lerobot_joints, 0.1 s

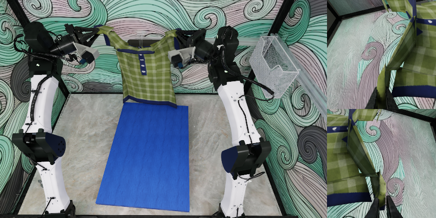R joints 10 113 133 -10 -38 -96, 512 -111 547, 66 74 13, -24 4 97, 11. L joints 3 125 147 -7 59 86, 533 187 543, 53 -83 14, 21 -3 -98, 11. Camera -117 -55 885, 64 0 -77, 0 -100 1
{"right_j1.pos": 9.9, "right_j2.pos": 113.5, "right_j3.pos": 132.8, "right_j4.pos": -10.1, "right_j5.pos": -38.0, "right_j6.pos": -95.7, "right_grip.pos": 12, "left_j1.pos": 2.8, "left_j2.pos": 124.7, "left_j3.pos": 147.4, "left_j4.pos": -6.6, "left_j5.pos": 59.4, "left_j6.pos": 85.6, "left_grip.pos": 12}

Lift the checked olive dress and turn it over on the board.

{"right_j1.pos": 9.9, "right_j2.pos": 113.5, "right_j3.pos": 132.8, "right_j4.pos": -10.1, "right_j5.pos": -38.0, "right_j6.pos": -95.7, "right_grip.pos": 0, "left_j1.pos": 2.8, "left_j2.pos": 124.5, "left_j3.pos": 147.4, "left_j4.pos": -6.4, "left_j5.pos": 59.3, "left_j6.pos": 85.6, "left_grip.pos": 0}
